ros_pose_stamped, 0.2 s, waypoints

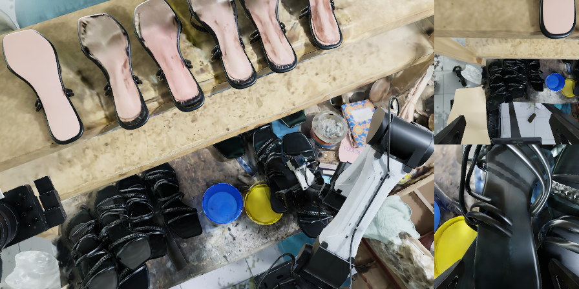R 214 -309 64, 56 23 -80, 12 -97 -19, 95. L 275 223 548, 42 0 -91, -1 -100 0, 95. Camera 60 4 1056, 35 -16 -92, -41 -91 0
right_pose: {position: {x: 0.2141, y: -0.3090, z: 0.0638}, orientation: {x: -0.948, y: -0.029, z: -0.297, w: 0.110}}
right_gripper: {position: 0.0946}
left_pose: {position: {x: 0.2747, y: 0.2232, z: 0.5478}, orientation: {x: -0.977, y: 0.004, z: -0.215, w: 0.001}}
left_gripper: {position: 0.0946}

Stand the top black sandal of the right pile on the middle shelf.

right_pose: {position: {x: 0.2164, y: -0.3047, z: 0.0596}, orientation: {x: -0.945, y: -0.038, z: -0.305, w: 0.112}}
right_gripper: {position: 0.0348}
